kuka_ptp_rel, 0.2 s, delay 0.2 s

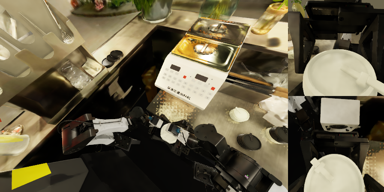R joints 56 58 52 -34 -17 -14, 131 -25 234, 16 77 -62, 98 -21 0, 94. L joints -44 82 22 59 58 -1, 131 -15 202, -21 -98 -2, -98 21 3, 90. Camera 68 12 728, 39 27 -88, 31 -94 -15

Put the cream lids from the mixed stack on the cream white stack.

R: PTP_REL {A1 -9.87, A2 -7.70, A3 -4.91, A4 -2.30, A5 -3.70, A6 -1.94}
R: GRIP(94.6)
L: PTP_REL {A1 7.64, A2 -10.58, A3 -1.21, A4 -9.51, A5 2.06, A6 0.11}
L: GRIP(85.6)
